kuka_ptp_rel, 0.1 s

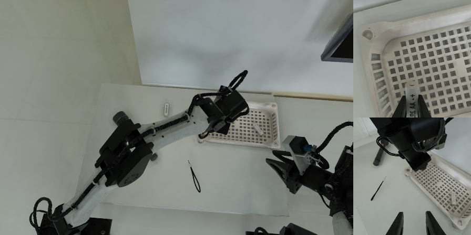R joints -19 45 39 -52 -56 -51, 210 -236 197, 56 68 -48, 76 -65 -1, 28. L joints -52 137 117 -47 -16 -34, 381 -96 53, 45 -12 -89, -25 -97 1, 14. Camera -45 18 874, 46 2 -89, 8 -100 2

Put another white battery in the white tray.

R: GRIP(27.6)
L: PTP_REL {A1 0.01, A2 0.01, A3 0.15, A4 -0.19, A5 0.03, A6 -0.05}
L: GRIP(28.3)
